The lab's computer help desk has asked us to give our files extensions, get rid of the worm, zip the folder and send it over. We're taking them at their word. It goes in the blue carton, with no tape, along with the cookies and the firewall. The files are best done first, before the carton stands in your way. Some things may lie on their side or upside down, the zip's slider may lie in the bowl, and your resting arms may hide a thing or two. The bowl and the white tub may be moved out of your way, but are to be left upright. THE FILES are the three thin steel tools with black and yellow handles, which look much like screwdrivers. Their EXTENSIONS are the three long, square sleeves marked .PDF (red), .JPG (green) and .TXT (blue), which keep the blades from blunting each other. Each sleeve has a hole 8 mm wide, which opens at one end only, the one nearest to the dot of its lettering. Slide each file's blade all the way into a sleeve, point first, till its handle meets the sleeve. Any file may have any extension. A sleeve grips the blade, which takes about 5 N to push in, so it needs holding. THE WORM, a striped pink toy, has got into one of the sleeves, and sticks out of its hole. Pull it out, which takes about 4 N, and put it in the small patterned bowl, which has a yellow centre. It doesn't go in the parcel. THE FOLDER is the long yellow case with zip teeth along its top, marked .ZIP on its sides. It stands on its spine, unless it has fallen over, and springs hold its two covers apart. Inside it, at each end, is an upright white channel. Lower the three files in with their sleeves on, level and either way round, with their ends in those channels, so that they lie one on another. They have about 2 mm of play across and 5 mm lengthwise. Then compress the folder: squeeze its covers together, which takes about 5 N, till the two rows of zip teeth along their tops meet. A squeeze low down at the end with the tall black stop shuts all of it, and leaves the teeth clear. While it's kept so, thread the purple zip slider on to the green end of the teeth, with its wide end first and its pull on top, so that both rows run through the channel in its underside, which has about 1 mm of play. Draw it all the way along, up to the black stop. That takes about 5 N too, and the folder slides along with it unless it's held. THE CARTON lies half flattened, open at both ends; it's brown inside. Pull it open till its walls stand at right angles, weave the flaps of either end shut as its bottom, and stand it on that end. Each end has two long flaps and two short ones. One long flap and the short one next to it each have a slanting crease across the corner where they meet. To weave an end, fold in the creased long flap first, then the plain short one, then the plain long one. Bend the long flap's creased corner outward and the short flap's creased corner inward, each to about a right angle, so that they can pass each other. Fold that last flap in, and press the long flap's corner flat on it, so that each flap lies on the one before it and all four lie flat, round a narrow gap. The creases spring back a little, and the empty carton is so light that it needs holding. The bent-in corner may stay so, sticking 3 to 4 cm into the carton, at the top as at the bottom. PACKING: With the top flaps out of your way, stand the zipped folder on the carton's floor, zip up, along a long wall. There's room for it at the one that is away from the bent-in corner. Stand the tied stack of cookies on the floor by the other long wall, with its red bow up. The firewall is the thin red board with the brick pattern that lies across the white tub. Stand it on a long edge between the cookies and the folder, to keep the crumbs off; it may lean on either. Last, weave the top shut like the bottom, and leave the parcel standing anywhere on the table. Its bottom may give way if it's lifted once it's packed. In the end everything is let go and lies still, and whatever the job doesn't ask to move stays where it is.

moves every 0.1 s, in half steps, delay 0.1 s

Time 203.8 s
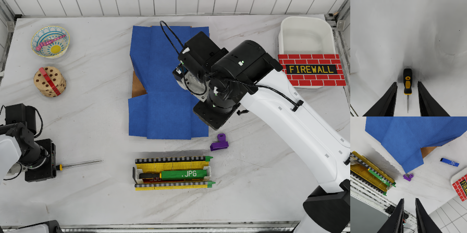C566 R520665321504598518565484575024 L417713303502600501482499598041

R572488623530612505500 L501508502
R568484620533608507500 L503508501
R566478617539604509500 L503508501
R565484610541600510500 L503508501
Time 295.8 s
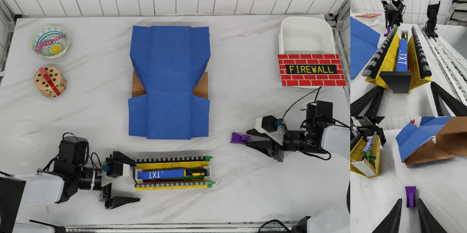C566 R548709321417549525528499596033 L473712298593538501503495400092

R486514507 L513504520509494504500
R490514507 L509502520509494504500
R495512507 L505498522511494503500
R496512505 L504498520511496503500
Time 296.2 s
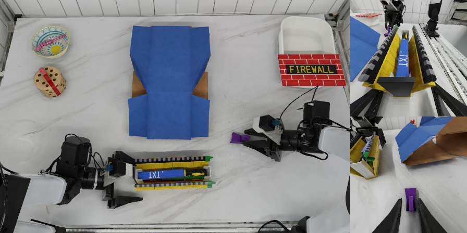C566 R547710321417549525528499596033 L474713298593538501503496400092

R496510505 L505500518509496504500
R495510503 L504500516509496504500
R495510503 L504500516509496504500
R495510503 L504500516509496504500
R495512503 L504500516509496504500
R495510503 L504500516509496504500
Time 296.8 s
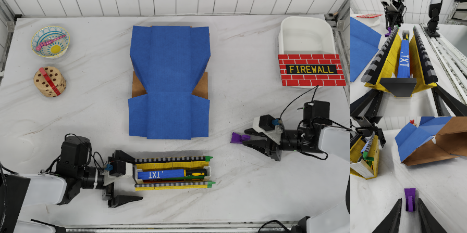C566 R547710322417549525529499596033 L474713299593538502504496400092

R496510502 L504500516509496504500
R496510502 L504500516509496504500
R496508502 L503500514506498503500
R496510502 L501500511505498502500
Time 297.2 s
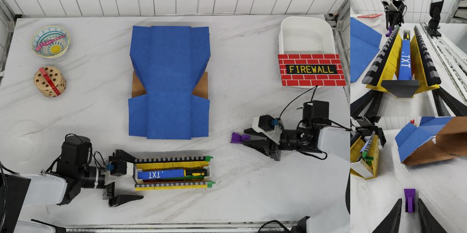C566 R547710322417549525528499596033 L474713300592538503504498400092

R498510501 L502498508
R498510501 L501498506
R498510501 L500500504
R498508501
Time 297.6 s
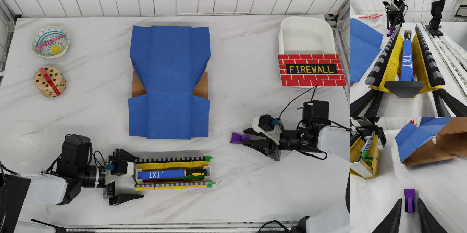C566 R547710322416549525528499596033 L474713301592539505505500400092

R498508501
R498508501
R498506501
R498506501
R498506501
R498506501
R498506501
R498506501
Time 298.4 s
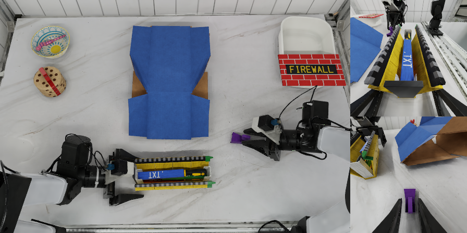C566 R546710322416549525528499596033 L474713300592539504505499400092

R500506500
R501504502
R501504502
R501504502
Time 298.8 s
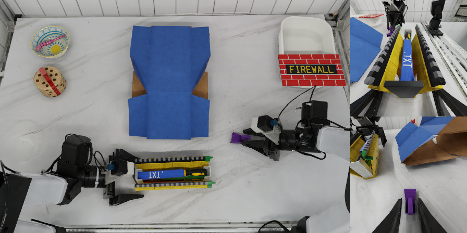C566 R546711322416549525528498596033 L474713301592539504505499400092

R501504502
R503504501
R503504501
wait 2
R503502501501500497467 L500500500500500500460
R500502500501500497467 L500498500500500500460
R500502500499500498488 L500500500500500500460
R500500500500500500494 L501500497498500501460
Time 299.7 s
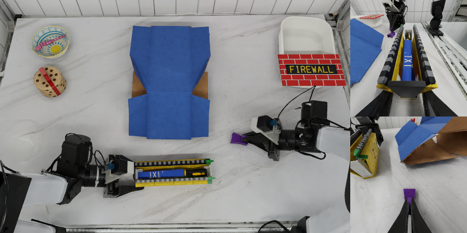C566 R546711322417549525528498596006 L475713301592539505505500400050

R500500500500500500494 L501502497498500501460
R500500500500500500494 L499502498499500503466
L499502498499500503466
L499502498499500503466
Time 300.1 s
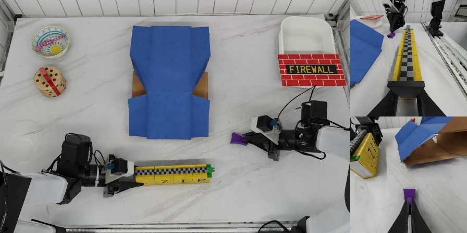C566 R546711322417549525528498596006 L475712301592539505505500400035

hold
hold
hold
L498502496
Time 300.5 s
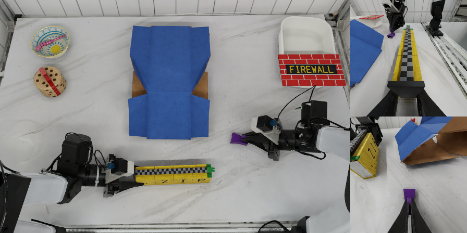C566 R546711322417549525528498596006 L475712301592539504505500400035

L498502496
L498504496
L499504498
L499504498
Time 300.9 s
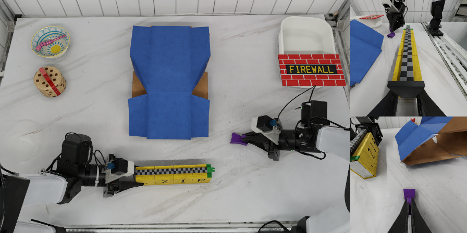C566 R546711322417549525528498596006 L475712301592539505505500400035

L499504498
L499504498
L499504498
L499504498
L499504498
R500490500 L499504498
R500480500 L499504498
R500454496 L499504498
R498428492 L499504498
R484418465504488500494 L499504498
R471424436504476500494 L499504498
R458442404498466501494
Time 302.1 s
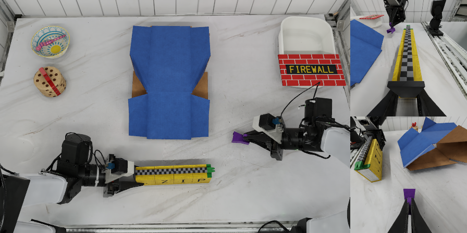C566 R546704320417550525527497596006 L475712301592539505505501400035

R456450387496462502494
R460454394496464502494
R465458403497468504494
R474470425497478504494
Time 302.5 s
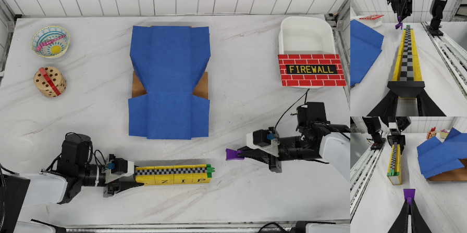C566 R539697305414551507506496600006 L475712301592539505505501400035

R484478443496484505494
R491482466496492505494
R496486480497496504494
R496486488
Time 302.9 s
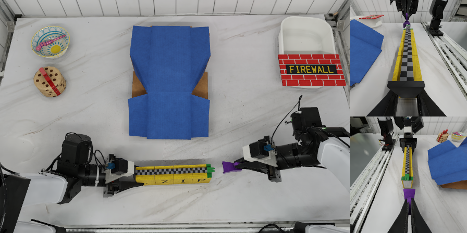C566 R537695298414551500498498600006 L475712301592539504505501400035

R497486490
R498486492
R498486492
R498486492
R497486495
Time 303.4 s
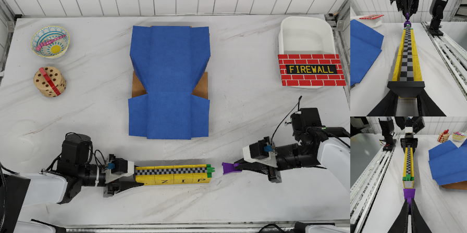C566 R537695297414551499498498600007 L475712301592539504505500400035

R497486495
R497486495
R497486495
R497486495
R497488495
R498492496
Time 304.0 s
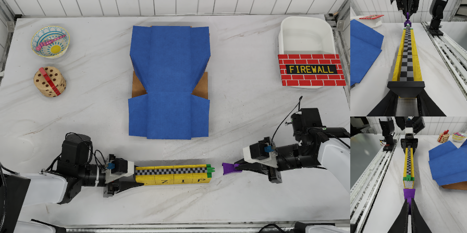C566 R537694297414551499497497600007 L475712301592539505505501400035

R497494499
R497494499
R497494499
R497494499
R497494499
R498494501
R498494501
R498494501
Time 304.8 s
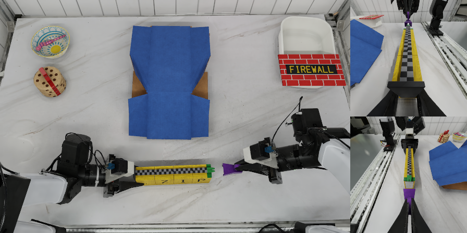C566 R537694296414551499497498600007 L475712301592539505505501400035

R498494501
R498494501
R498496501
R499496503
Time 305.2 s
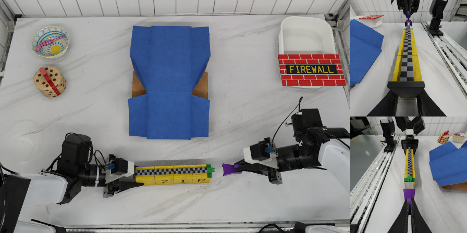C566 R537693296413550499497498600007 L475712301592539505505501400035

hold
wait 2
R495498503
R488498502
R483498502
